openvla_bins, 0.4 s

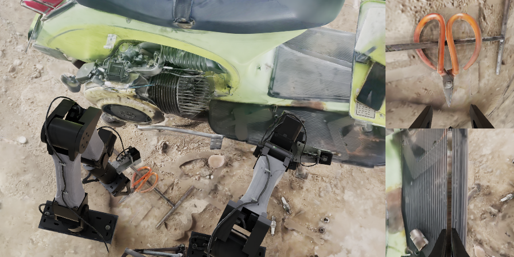R 290 50 1321, 51 -3 86, -17 98 13, 7. L -221 185 1513, 34 48 81, 65 50 -57, 48. Camera 1559, 0 -35 -94

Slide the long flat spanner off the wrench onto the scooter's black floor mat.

131 124 138 131 130 127 0 128 128 128 127 129 128 135
